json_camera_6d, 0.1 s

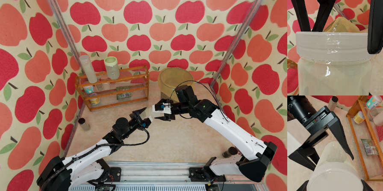R 69 86 675, -79 21 57, -5 -96 28, 63. L 21 104 727, 72 -50 47, 49 86 16, 63. Camera 883, 0 -65 -76
{"right": {"position": [0.069, 0.086, 0.675], "rotation": [-0.607, -0.197, -0.770, -0.047, -0.958, 0.283], "gripper": 0.063}, "left": {"position": [0.021, 0.104, 0.727], "rotation": [0.487, -0.117, -0.866, 0.491, 0.856, 0.161], "gripper": 0.063}}

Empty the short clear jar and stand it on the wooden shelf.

{"right": {"position": [0.070, 0.090, 0.677], "rotation": [-0.570, 0.035, -0.821, -0.251, -0.959, 0.133], "gripper": 0.048}, "left": {"position": [0.021, 0.101, 0.718], "rotation": [0.453, -0.100, -0.886, 0.505, 0.848, 0.162], "gripper": 0.046}}
